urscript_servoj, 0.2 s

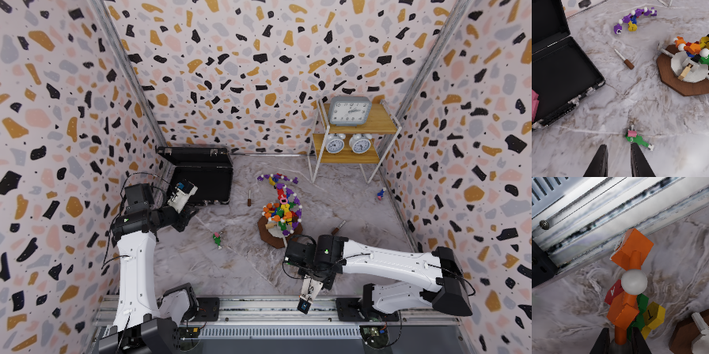R joints 71 78 61 -75 3 -80, 70 -110 120, 3 -7 -100, 48 88 -4, 15. L joints 20 58 60 -59 38 45, 256 288 239, 62 -45 -65, -60 -80 -1, 20. Camera -129 62 879, 64 -2 -77, 0 -100 2
servoj([1.2470, 1.3599, 1.0640, -1.3113, 0.0442, -1.3929]) # right
rq_move(213) # right
servoj([0.3506, 1.0187, 1.0476, -1.0225, 0.6719, 0.7909]) # left
rq_move(200) # left

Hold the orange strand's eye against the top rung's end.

servoj([1.2087, 1.3326, 1.0567, -1.1674, -0.0488, -1.2338]) # right
rq_move(255) # right
rq_move(199) # left
